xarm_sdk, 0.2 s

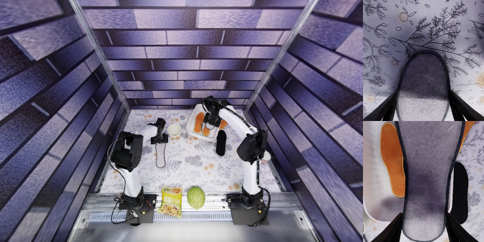R 444 -156 158, 28 -9 -96, -43 -90 -4, 64. L 378 221 14, 19 2 -98, 10 -100 0, 80. Camera -56 59 798, 64 0 -77, -1 -100 0
right.set_servo_cartesian([443.7, -155.7, 158.0, -177.9, -17.1, -25.9])
right.set_gripper_position(575)
left.set_servo_cartesian([378.4, 220.6, 13.8, -180.0, -10.8, 5.5])
left.set_gripper_position(716)

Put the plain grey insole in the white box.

right.set_servo_cartesian([460.7, -144.5, 123.6, -178.9, -17.3, -24.2])
right.set_gripper_position(544)
left.set_servo_cartesian([373.6, 221.7, 7.6, -179.9, -9.7, 5.5])
left.set_gripper_position(689)
